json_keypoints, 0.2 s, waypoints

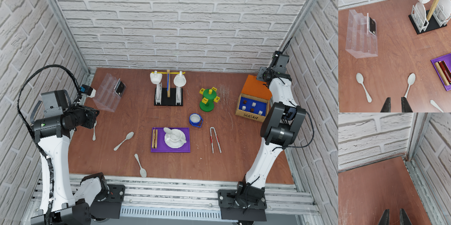R 579 -470 192, 73 -23 -64, -30 -95 0, 14. L 250 312 289, 68 -20 -70, -29 -96 -1, 14. Camera -150 -5 932, 54 3 -84, 4 -100 -1
{"right": {"points": [491.4, -442.8, 268.3, 584.6, -454.0, 191.6, 574.3, -486.6, 191.5]}, "left": {"points": [168.3, 336.8, 373.1, 245.5, 296.3, 288.9, 255.3, 328.3, 289.2]}}

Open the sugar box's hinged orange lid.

{"right": {"points": [505.4, -447.5, 260.4, 596.4, -458.0, 181.1, 586.6, -489.6, 180.9]}, "left": {"points": [167.1, 335.7, 372.4, 245.0, 296.2, 288.4, 254.7, 328.8, 289.0]}}
